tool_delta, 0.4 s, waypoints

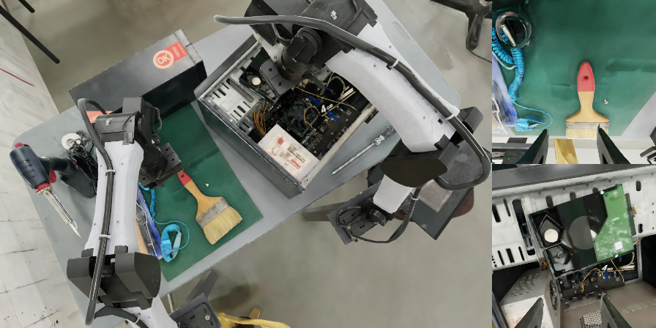R 79 537 301, -5 96 27, 81 -12 58, 54. L -194 699 110, 14 97 -18, 82 -1 58, 45. Camera 796, 0 98 20, 100 0 0

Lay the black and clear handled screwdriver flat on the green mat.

R454529471503500524501 L472452440499519500501
